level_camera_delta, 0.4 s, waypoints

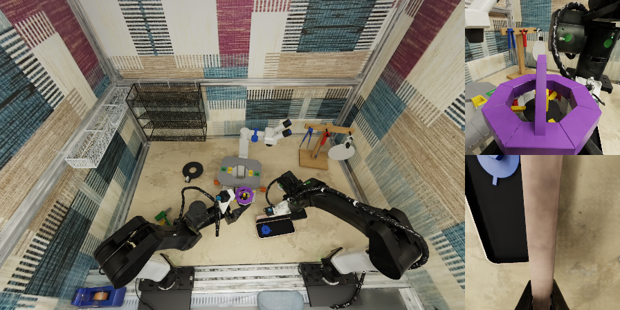R 238 805 339, 2 99 12, -16 -11 98, 15. L 32 696 341, 89 0 45, 45 0 -89, 56. Camera 884, -1 77 63, 100 1 0

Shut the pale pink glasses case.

R504503494535504504494 L500500500500500500494
